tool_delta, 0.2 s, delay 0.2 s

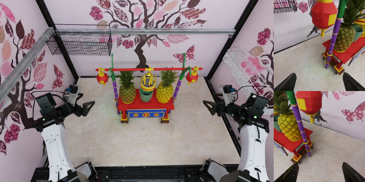R 381 579 421, -50 35 79, 84 -2 54, 78. L -252 574 416, 54 33 77, 82 0 -57, 83. Camera 880, 0 77 63, 100 0 0

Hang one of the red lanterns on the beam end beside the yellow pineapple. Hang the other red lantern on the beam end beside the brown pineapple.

R499498498501500502501 L494493499505499498501
